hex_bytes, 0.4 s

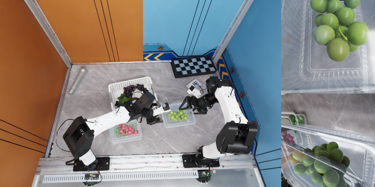R 240 787 348, -63 77 -9, 78 63 1, 96. L 101 829 333, 70 71 8, 12 0 -99, 60. Camera 976, -1 86 50, 100 1 0

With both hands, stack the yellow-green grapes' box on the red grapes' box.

84B4A78A77E883F76907874386E4EC8177F67F8643
